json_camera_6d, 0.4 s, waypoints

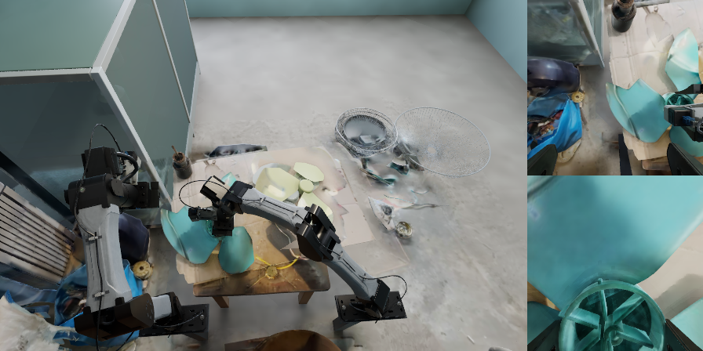R -162 173 994, -38 51 77, -8 -85 53, 78. L -342 60 789, -3 11 99, 100 -6 3, 92. Camera 987, -1 -56 -83
{"right": {"position": [-0.162, 0.173, 0.994], "rotation": [-0.922, -0.140, -0.361, -0.079, -0.846, 0.527], "gripper": 0.078}, "left": {"position": [-0.342, 0.060, 0.789], "rotation": [-0.062, -0.992, 0.110, 0.998, -0.059, 0.034], "gripper": 0.092}}

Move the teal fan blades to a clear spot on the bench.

{"right": {"position": [-0.168, 0.177, 0.988], "rotation": [-0.913, -0.139, -0.383, -0.100, -0.835, 0.541], "gripper": 0.037}, "left": {"position": [-0.342, 0.060, 0.789], "rotation": [-0.062, -0.992, 0.109, 0.998, -0.059, 0.034], "gripper": 0.092}}
